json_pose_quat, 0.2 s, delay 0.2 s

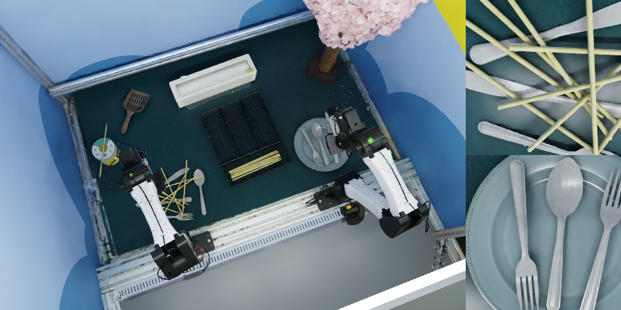R 163 -293 188, 38 0 -92, 0 -100 0, 22. L 212 339 151, 8 0 -100, 1 -100 0, 18. Camera -124 168 1364, 28 -10 -95, -33 -94 0
{"right": {"position": [0.163, -0.293, 0.188], "rotation": [0.002, 0.981, 0.000, 0.194], "gripper": 0.022}, "left": {"position": [0.212, 0.339, 0.151], "rotation": [0.001, -0.999, -0.003, -0.042], "gripper": 0.018}}

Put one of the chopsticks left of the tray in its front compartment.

{"right": {"position": [0.164, -0.293, 0.189], "rotation": [0.002, 0.980, -0.001, 0.197], "gripper": 0.023}, "left": {"position": [0.228, 0.333, 0.136], "rotation": [0.003, -0.999, -0.015, -0.033], "gripper": 0.017}}
